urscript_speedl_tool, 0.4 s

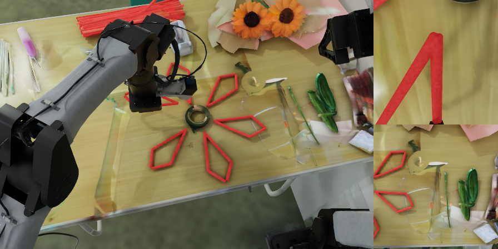R 286 394 358, -9 88 46, 98 -1 22, 92. L -72 648 384, 3 100 9, 12 8 -99, 2. Camera 703, 3 89 46, 100 -3 0

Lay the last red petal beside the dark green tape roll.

speedl(in_tool([0.000, 0.000, 0.000, 0.00, 0.00, 0.00]), a=5) # right
rq_move(0) # right
speedl(in_tool([-0.001, 0.008, 0.032, -0.07, -0.05, 0.00]), a=5) # left
rq_move(255) # left
